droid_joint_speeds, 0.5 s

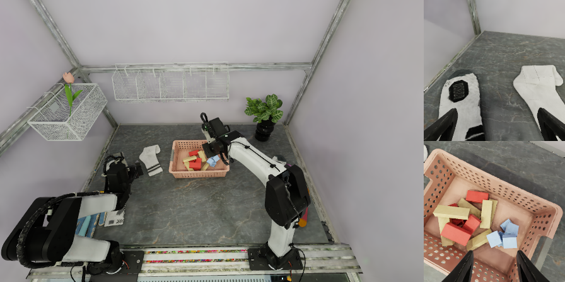R joints 30 108 92 -40 1 2, 423 -63 155, 49 26 -83, 46 -89 -1, 51. L joints -2 87 23 40 -21 -6, 381 351 88, 86 33 -39, 33 -94 -6, 94. Camera -50 -63 790, 64 -1 -77, -2 -100 0

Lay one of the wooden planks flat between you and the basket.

[0.08, 0.08, 0.15, -0.16, 0.01, 0.00, 0.47, 0.00, 0.00, 0.00, 0.00, 0.00, 0.00, 0.00]
